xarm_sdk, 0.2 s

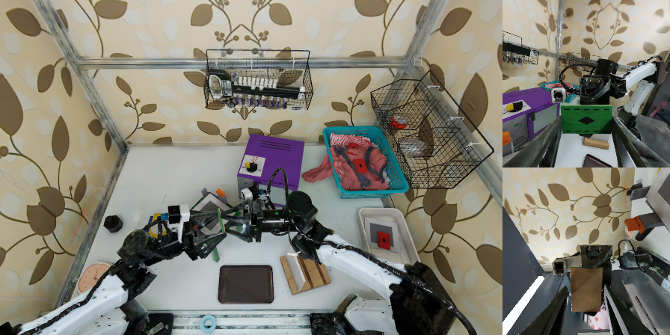R 190 31 305, -3 100 5, -19 4 -98, 47. L 184 50 302, 33 -93 17, -94 -31 16, 63. Camera -123 -40 907, 63 1 -78, 0 -100 -1
right.set_servo_cartesian([190.3, 30.8, 304.9, -87.1, 10.9, 2.4])
right.set_gripper_position(427)
left.set_servo_cartesian([183.8, 50.0, 301.7, 44.6, -76.6, 64.5])
left.set_gripper_position(570)

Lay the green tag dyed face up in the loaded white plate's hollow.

right.set_servo_cartesian([190.4, 30.7, 304.9, -87.1, 10.9, 2.6])
right.set_gripper_position(621)
left.set_servo_cartesian([185.0, 50.6, 301.3, 45.0, -76.5, 64.2])
left.set_gripper_position(455)
